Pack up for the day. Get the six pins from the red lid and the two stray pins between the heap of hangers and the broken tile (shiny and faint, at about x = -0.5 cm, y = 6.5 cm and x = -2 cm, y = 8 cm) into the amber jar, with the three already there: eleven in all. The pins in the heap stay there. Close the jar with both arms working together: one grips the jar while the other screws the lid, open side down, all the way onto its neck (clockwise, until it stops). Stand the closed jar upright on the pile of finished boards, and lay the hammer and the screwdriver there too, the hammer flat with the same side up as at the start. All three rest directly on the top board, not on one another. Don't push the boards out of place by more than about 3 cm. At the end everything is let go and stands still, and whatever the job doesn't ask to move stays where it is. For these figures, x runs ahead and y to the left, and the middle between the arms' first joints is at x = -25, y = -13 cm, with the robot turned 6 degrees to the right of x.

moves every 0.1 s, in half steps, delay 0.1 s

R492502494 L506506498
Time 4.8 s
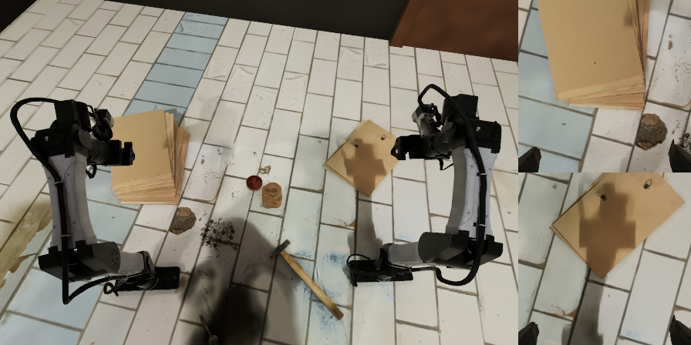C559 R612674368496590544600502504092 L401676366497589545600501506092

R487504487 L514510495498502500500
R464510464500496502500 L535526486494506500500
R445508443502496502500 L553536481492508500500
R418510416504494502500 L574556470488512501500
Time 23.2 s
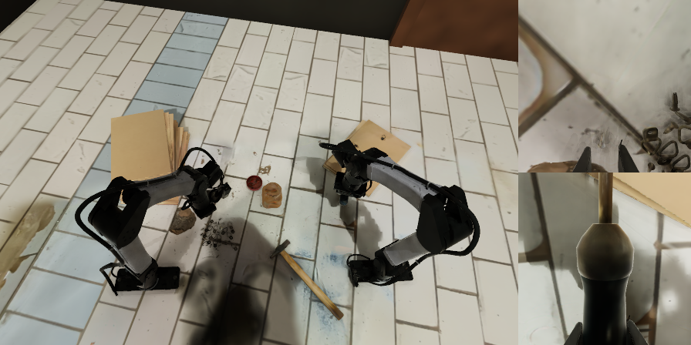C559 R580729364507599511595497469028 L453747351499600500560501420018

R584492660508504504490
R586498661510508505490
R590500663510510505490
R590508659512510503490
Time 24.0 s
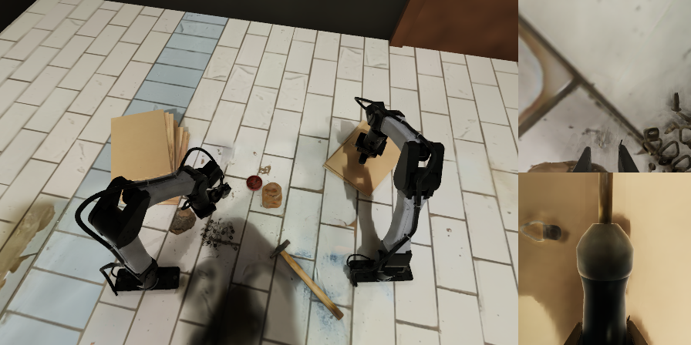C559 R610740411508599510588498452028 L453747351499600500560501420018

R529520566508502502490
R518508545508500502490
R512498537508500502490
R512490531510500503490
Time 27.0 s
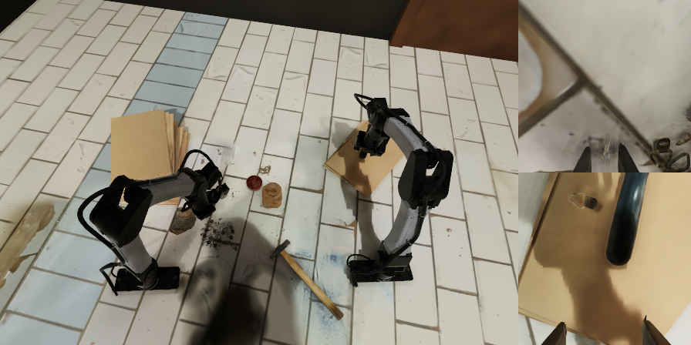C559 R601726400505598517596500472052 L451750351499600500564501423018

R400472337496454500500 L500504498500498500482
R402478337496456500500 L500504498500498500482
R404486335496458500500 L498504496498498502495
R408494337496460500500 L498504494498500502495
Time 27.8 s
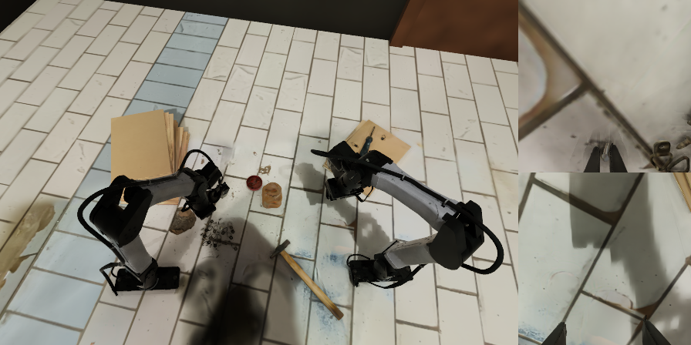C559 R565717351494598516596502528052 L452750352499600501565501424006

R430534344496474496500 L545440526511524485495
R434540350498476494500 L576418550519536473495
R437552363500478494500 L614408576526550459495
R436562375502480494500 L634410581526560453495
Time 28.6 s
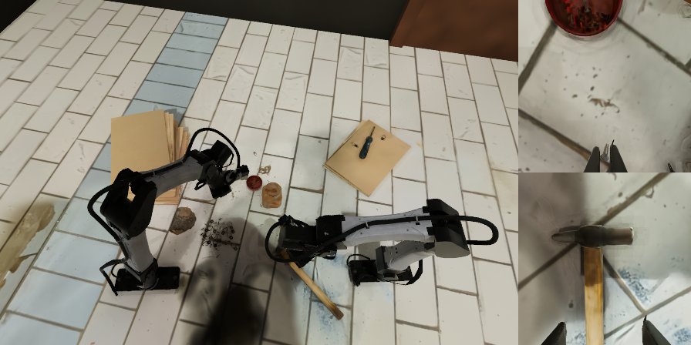C559 R533731309485598509577505564052 L475739370528596510535500406006

R516560495505502488500 L629488553509564450495
R524544497505502490500 L610502544508556454495
R528530499505504490500 L575510530506540466495
R530524500505504490500 L553510523505528474495
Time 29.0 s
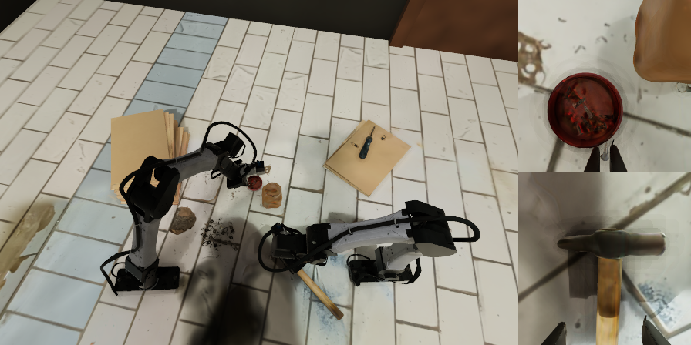C559 R530738307486599509576505565052 L493746380549587500506497400006

R530522500505504490500 L537494514505520480495
R530520500504502492500 L528492509505514486495
R530518502504502492500 L520492507504510492495
R530518502504502492500 L518492505504508494495
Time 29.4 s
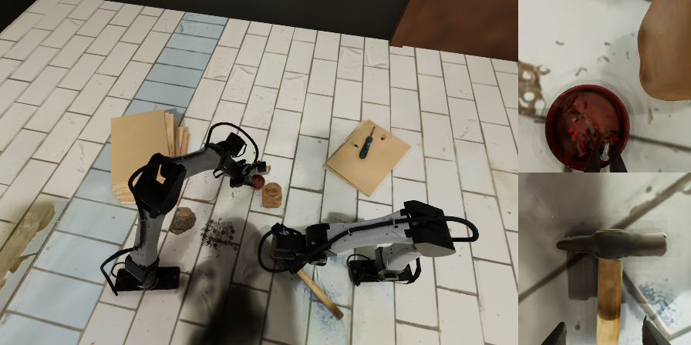C559 R530739307487599509576504565052 L496747381555584498501498400006

R522512501502502494500 L514492505504506496495
R514506501 L514492505502506496495
R506500500 L514492505502506496495
L514492505502506496495
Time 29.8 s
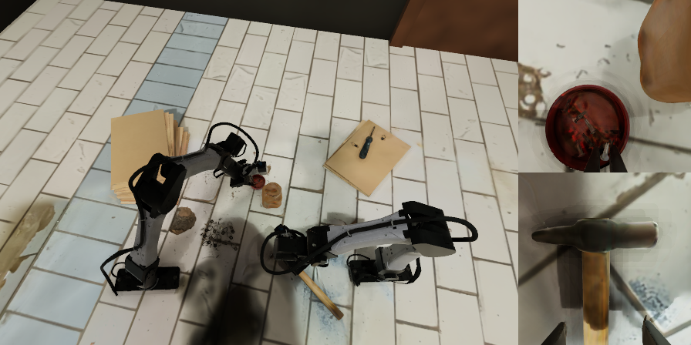C559 R533741307490599511577501564052 L496747382555583498500498400006

L510492503502506498495
L508492500
L506494498
L504494498
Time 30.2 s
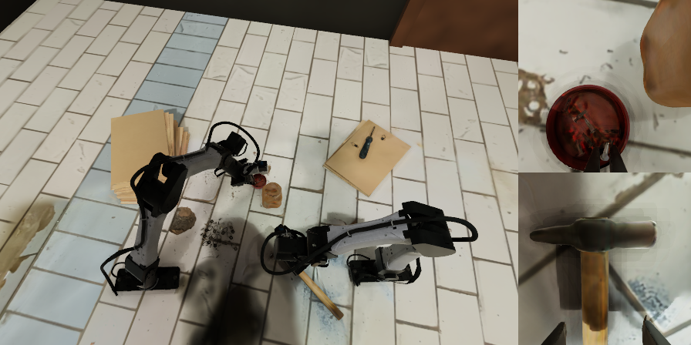C559 R533741307490599511577501564052 L497747383556583498498499400006

L504494498
L502494498
L502494500
L502494500
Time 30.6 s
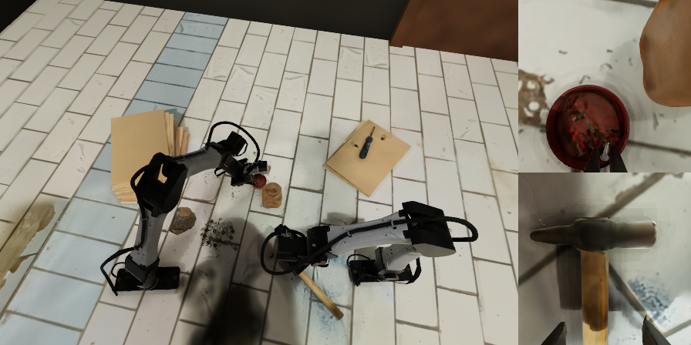C559 R533741307490599511577501564052 L497747383556583498498499400006

L502494500
L502494500
L502494502
L502494502
L502496500
hold
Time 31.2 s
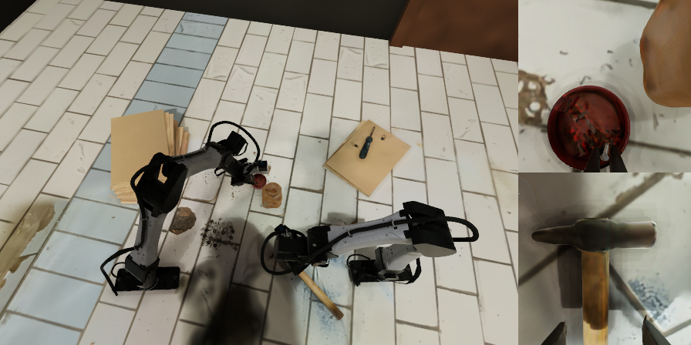C559 R533741307490599511577501564052 L497746383556583498498499400006

hold
L500492500
L500486500
L506472500500508498495
L516458503502514498495
L526466509504522496495
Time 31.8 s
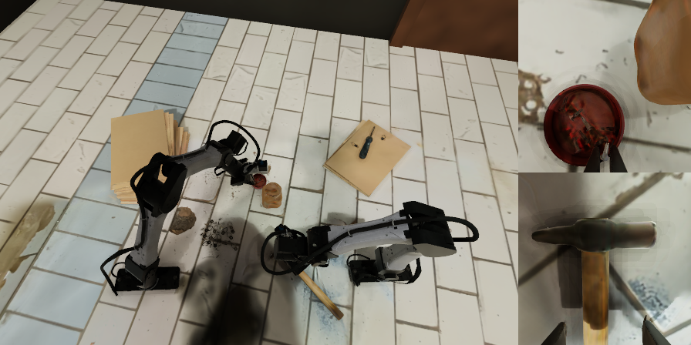C559 R533741307490599511577501564052 L497744382555584495496497400006

L528486509504526496495
L524524505502526498495
L518544501502522500495
L514542499500514500495
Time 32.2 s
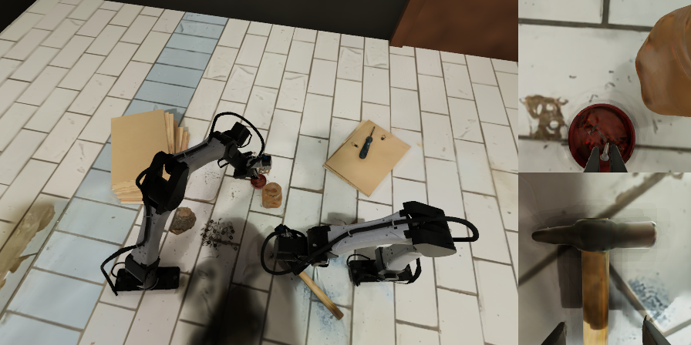C559 R533741307490599511577501564052 L501741385556582492486500401006

L510532497500508500495
L508516496
L506508496
L506508496
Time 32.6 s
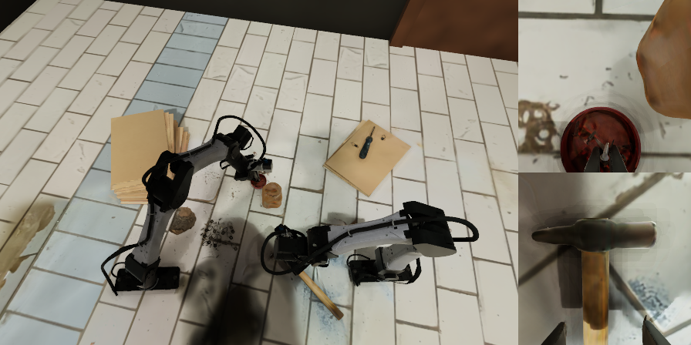C559 R533741307490599511577501564052 L501745385555583489482499402006

L504508496
L504508496
L504508496
L504508498
L504508498
L502504500
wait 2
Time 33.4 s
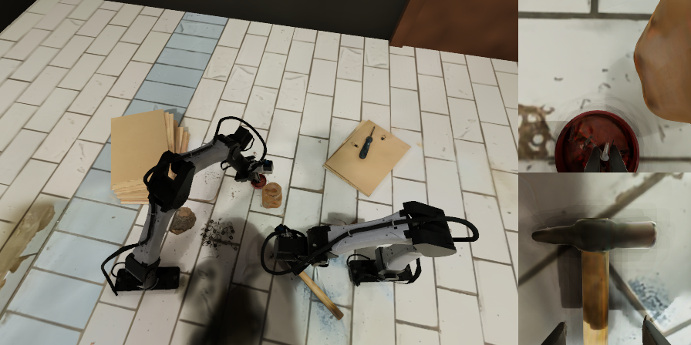C559 R533741307490599511577501564052 L502746384555583488481499402006

hold
R500506500 L500498502500500500540
R500512500 L500498502500500500540
R500524500 L502498502502500500540
R498538500 L500500500502500500540
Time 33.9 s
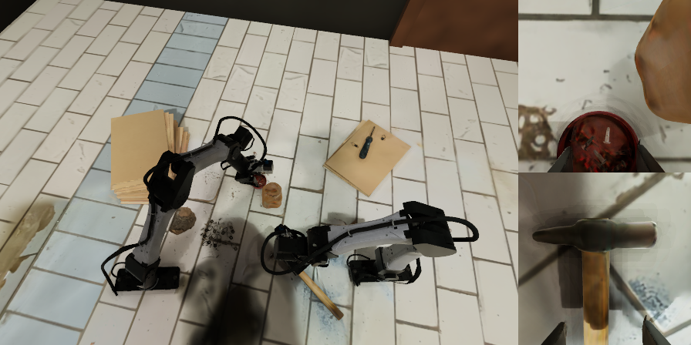C559 R532741307489599511577502564052 L502746385555583488481499402048

R500546500 L500502500502500500532
R504554498500502492500 L500502498500500500513
R508548498501502490500
R510540499501502490500
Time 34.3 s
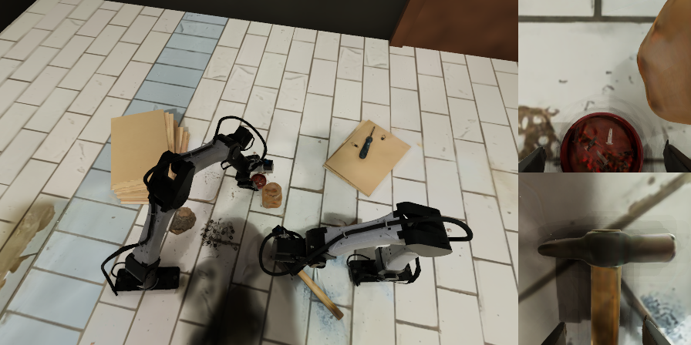C559 R530745307486598511577503564052 L502746385556582489481500402084

R510530501500502492500 L498506498
R510526501500502492500 L498510500
R510524501500502494500 L500516502
R510524501500502494500 L500524502
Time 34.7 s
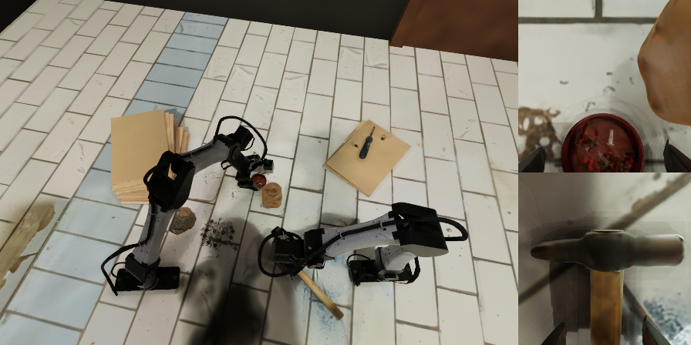C559 R530746307487599511577503564052 L503746385556582489481500402084

R510524501500502494500 L500526500
R512522501500502492500 L498522500
R510518501500502494460 L498514500
R506510500500502496460 L498510498
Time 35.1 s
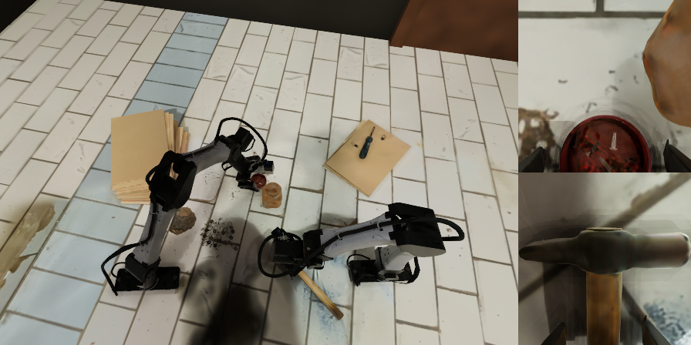C559 R531748307489599511577501564041 L503748386556582489481500402084

R502504500500502498470 L498510500
R504504502502502498478 L498510498
R502504502502502498478 L498510498
R502504502502502498478 L498508498
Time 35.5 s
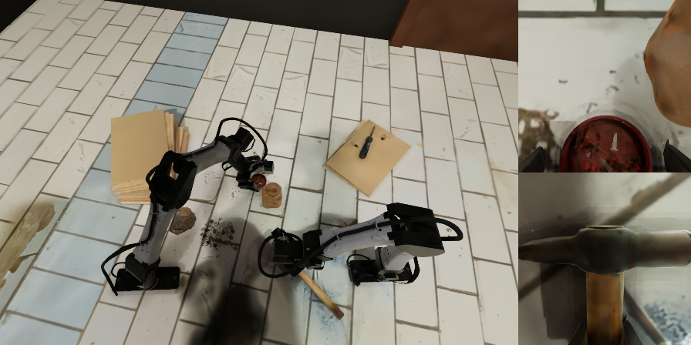C559 R531749307489599511577501564023 L503749386556582489481500402084

R502504502 L498506498
R502504502 L498504498
R502504502
R502504502
R502496502 L498502498500500500460
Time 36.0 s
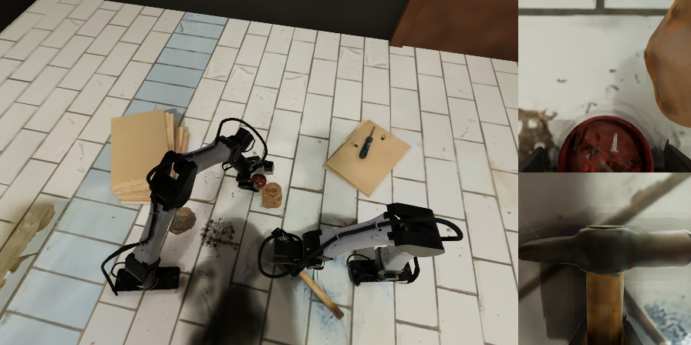C559 R531749307489599511577501564023 L503749386556582489481500402084

R504490502 L498502498500500500460
R511470519500508500490 L498502498498500502460
R518450535500514500490 L496502498498500502460
R541424568500526502490 L498502498500500502460
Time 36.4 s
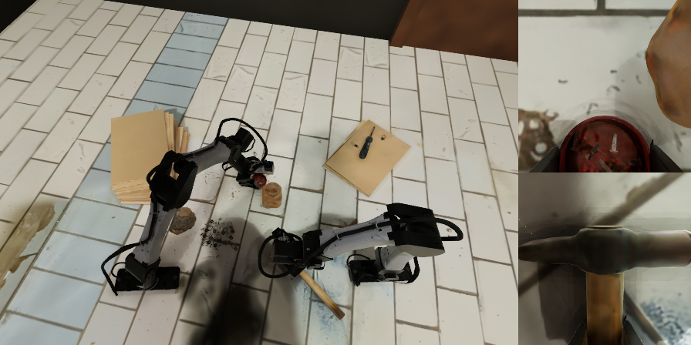C559 R535748308495599511578497563023 L503749386556582489481500402062

R543402600501536512490 L498502498500500502460
R549394631505542520490 L496492498
R563400645507540520490 L496482498
R580416652507538518490 L500448500498498500490
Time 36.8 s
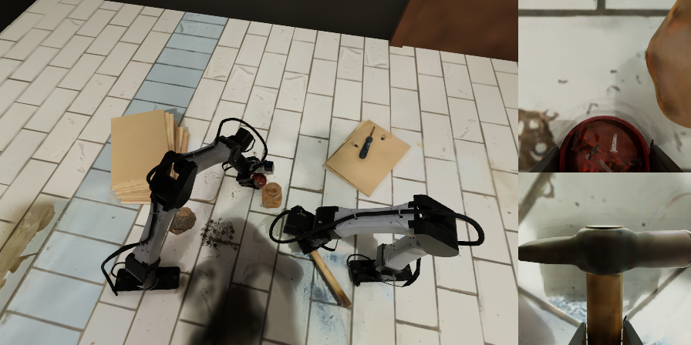C559 R547740323501599511591495541023 L503749386556582489481500402062

R586422655509534516490 L500416502498496500490
R592428655511532515490 L506372506492488498490
R596430655513530515490 L513334515492480496490
R604436656513530513490 L524316509482468491490
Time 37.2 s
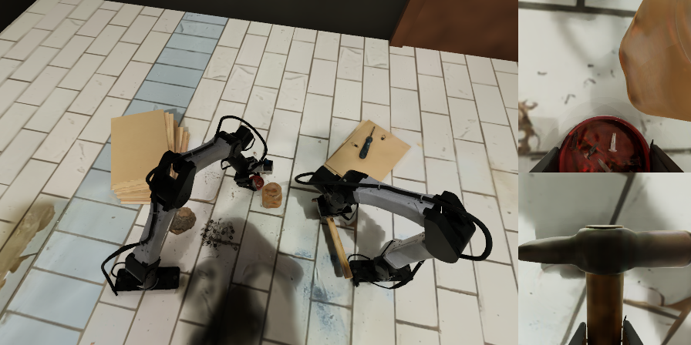C559 R568733350503599511600497507023 L500741382550584480484486402062

R610446654512530509490 L528314495475458489490
R616458650510530507490 L541324486465450486490
R623462648510530507490 L553332479459446484490
R629466649512532505490 L573340480453444478490
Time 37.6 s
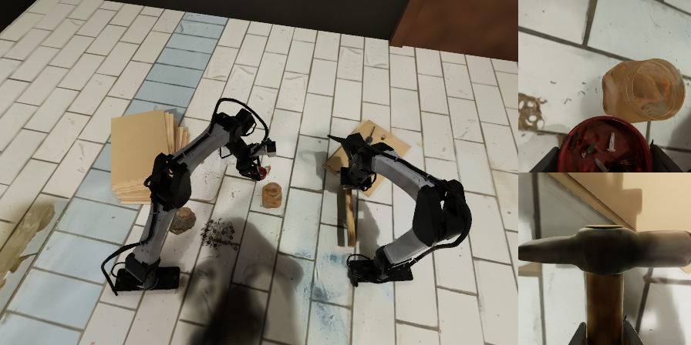C559 R587731371505599510598497483023 L503721380554581477502471404062

R633470647514534505490 L581356480447444475490
R637476643514536503490 L585372480439444473490
R643480641514538503490 L585388478433444475490
R647488638514538501490 L584392472431444474490
